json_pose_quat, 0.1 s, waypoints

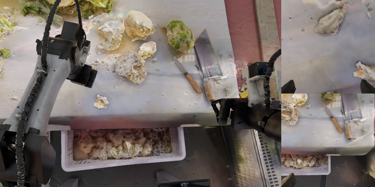R 280 -274 315, 45 1 -89, 1 -100 -1, 93. L 425 150 88, 5 -2 -100, -32 -95 1, 89. Camera 201 39 771, 23 -16 -96, -5 -99 15
{"right": {"position": [0.280, -0.274, 0.315], "rotation": [0.005, -0.972, -0.003, -0.233], "gripper": 0.093}, "left": {"position": [0.425, 0.150, 0.088], "rotation": [0.008, 0.986, -0.164, 0.027], "gripper": 0.089}}

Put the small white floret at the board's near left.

{"left": {"position": [0.396, 0.130, 0.108], "rotation": [0.007, 0.986, -0.165, 0.030], "gripper": 0.088}}
